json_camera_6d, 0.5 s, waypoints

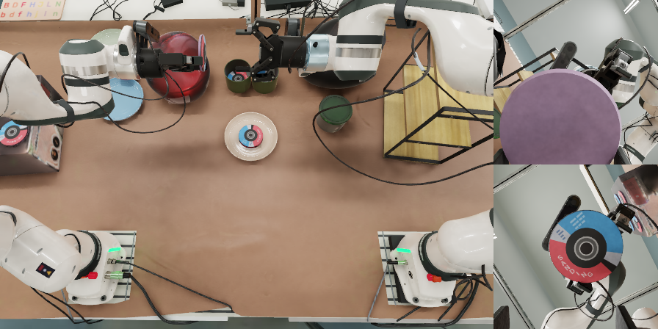R -30 -281 732, -100 0 -3, -2 74 67, 89. L -110 -268 783, 100 0 1, 1 19 -98, 87. Camera 1038, -2 -32 -95
{"right": {"position": [-0.030, -0.281, 0.732], "rotation": [-0.023, -0.668, 0.743, -0.022, 0.744, 0.668], "gripper": 0.089}, "left": {"position": [-0.110, -0.268, 0.783], "rotation": [0.006, -0.982, -0.186, 0.011, 0.186, -0.982], "gripper": 0.087}}

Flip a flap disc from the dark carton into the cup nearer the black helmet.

{"right": {"position": [-0.046, -0.271, 0.749], "rotation": [0.017, -0.659, 0.752, 0.010, 0.752, 0.659], "gripper": 0.089}, "left": {"position": [-0.084, -0.271, 0.785], "rotation": [0.000, -0.981, -0.196, -0.017, 0.196, -0.981], "gripper": 0.071}}
